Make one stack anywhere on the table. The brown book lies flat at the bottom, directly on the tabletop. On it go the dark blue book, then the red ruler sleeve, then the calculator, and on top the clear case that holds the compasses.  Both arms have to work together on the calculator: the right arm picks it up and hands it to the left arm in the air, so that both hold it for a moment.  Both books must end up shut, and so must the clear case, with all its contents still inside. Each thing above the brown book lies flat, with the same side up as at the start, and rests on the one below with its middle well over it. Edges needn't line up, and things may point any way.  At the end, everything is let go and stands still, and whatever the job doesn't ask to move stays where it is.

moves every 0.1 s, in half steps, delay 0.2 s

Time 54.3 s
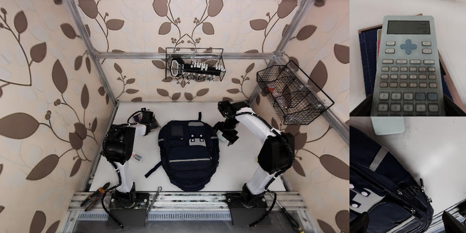C550 R567686358493600493567500426092 L449708406485572568597499524078

L483520489
L483518489
L483516489
L483516489
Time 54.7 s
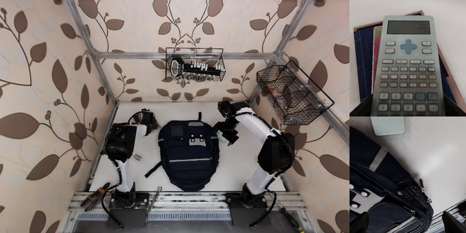C550 R567686358493600493567500426092 L449710406485572568597498524078

L483516489
L483516489
L485514490
L488510493
L494506495
L497506495
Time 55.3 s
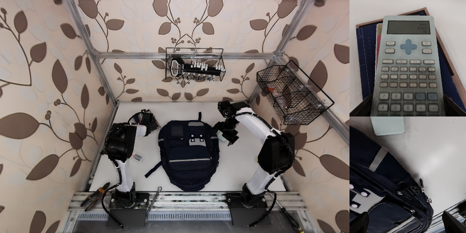C550 R567686358493600493567500426092 L448711406483572567597499525078

L498506496
L498506496
L498506496
L498506496
L498506496
L498506496
L498504496
L498506496
L498506496
L498504496
L498504496497500500517
L499506494497500500517
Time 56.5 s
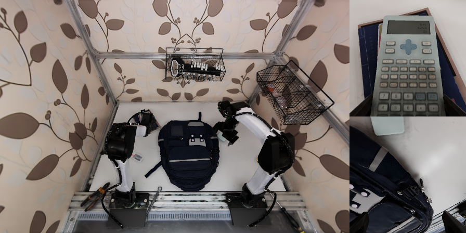C550 R567686358493600493567500426092 L448711406483572567597499525078

L498502496497500500513
L503492500
L504476501506502499500
L504460501510500497500
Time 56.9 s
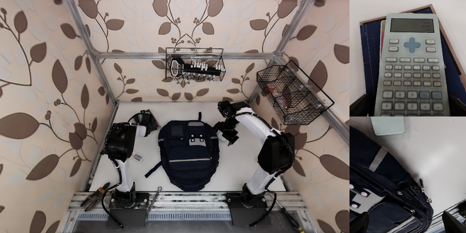C550 R567686358493600493567500426092 L447712405482573566597500526093

L504442482512496494500
L501422463515490491500
L493420425511468483491
L485426399507450475491
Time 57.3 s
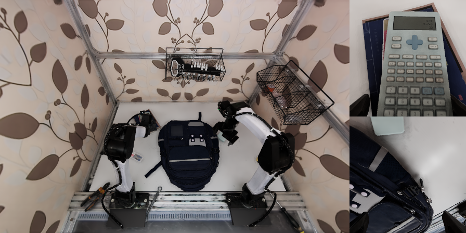C550 R567686358493600493567500426092 L446712402481573566596500527093

L479444376502436468483
L480464361497432465488
L479480359496432463488
L480490361497434465493
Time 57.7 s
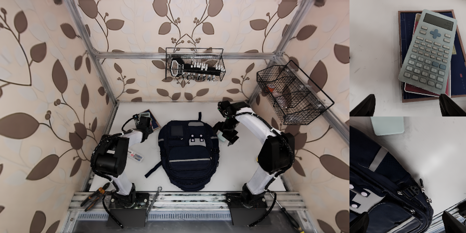C550 R567686358493600493567500426092 L442703387473574562587491549076

L481506363497434465500
L483518364497436465500
L483522377498448470500
L484522388499458476500
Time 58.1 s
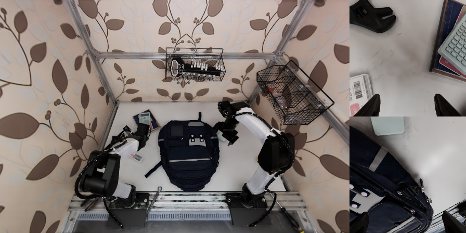C550 R567686358493600493567500426092 L438703368468579552568481571067

L492510430501474483500
L500500464502486488500
L506494489502494491500
L509494495501498493500
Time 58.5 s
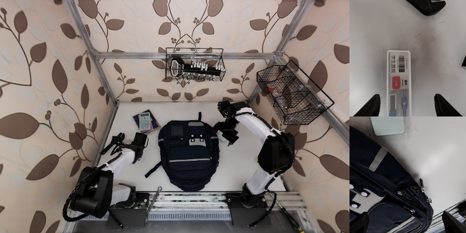C550 R567686358493600493567500426092 L434707350465584542546476585067

L511492496
L511492496
L510492497
L509492502
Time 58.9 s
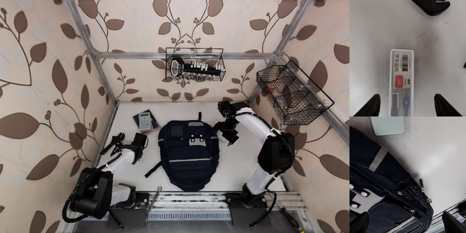C550 R567686358493600493567500426092 L434707349465584541544476587067

L506494502
L505496504
L503494505
L502494507
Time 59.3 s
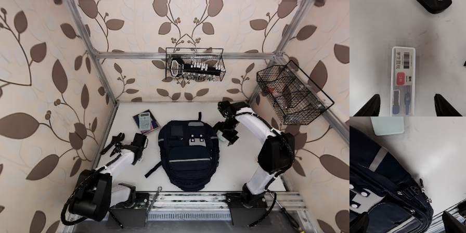C550 R567686358493600493567500426092 L435707348467585541543475587067

L502494507
L502498504
hold
hold
